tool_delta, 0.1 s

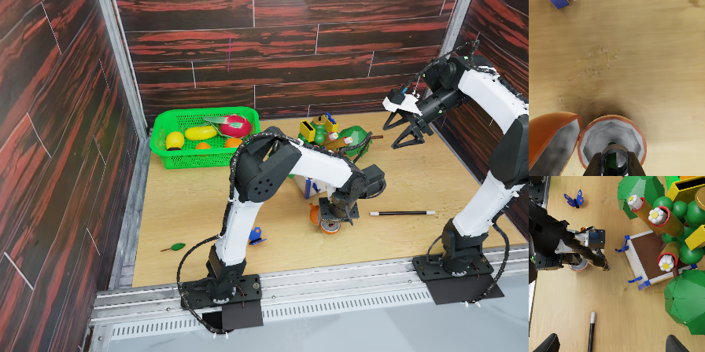R 338 568 761, -70 71 -3, -5 -1 100, 76. L 196 787 657, -2 94 33, 100 0 7, 22. Camera 835, 0 68 73, 100 0 0

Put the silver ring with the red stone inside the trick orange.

R500500500500500500501 L497498506500500500489
